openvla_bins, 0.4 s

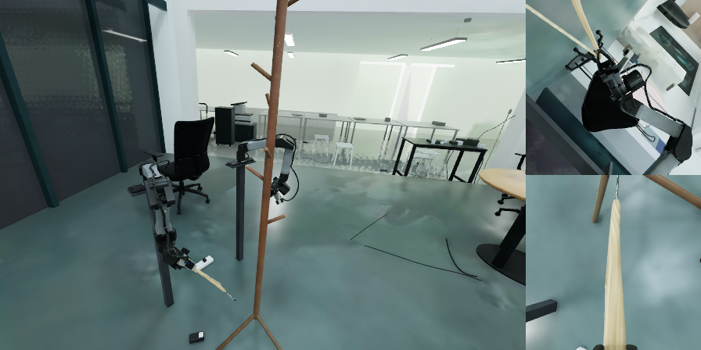R -358 461 1126, 53 70 48, -51 72 -48, 12. L 18 157 1488, -48 59 -65, 51 -42 -76, 59. Camera 1417, 5 -92 -38

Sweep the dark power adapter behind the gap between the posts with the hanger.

140 144 102 87 94 116 0 128 128 128 128 128 128 165
